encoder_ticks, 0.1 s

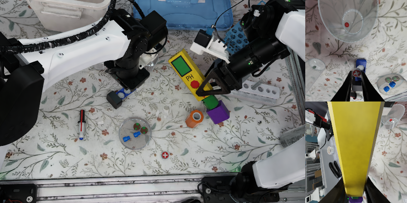R joints 0 97 70 -81 -41 -59, 237 -191 137, -25 66 -71, 71 -37 -60, 35. L joints -47 127 101 -62 0 -1, 294 -11 41, 3 -2 -100, -72 -69 0, 20. Camera -1 3 694, 34 -12 -93, -4 -99 11
2053,3157,2849,1125,1581,1379,35,1510,3494,3194,1338,2047,2036,20

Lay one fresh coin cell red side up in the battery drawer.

2053,3157,2849,1125,1581,1379,0,1510,3497,3195,1331,2046,2033,0
